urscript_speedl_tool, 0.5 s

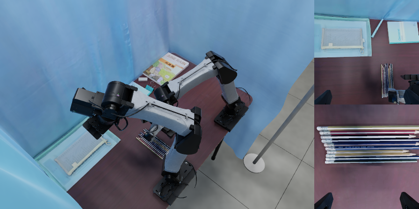R 16 922 546, 0 100 0, -75 0 66, 93. L -190 668 443, -30 85 43, 66 -14 74, 94. Camera 1005, -1 80 60, 100 1 0

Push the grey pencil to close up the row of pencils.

halt
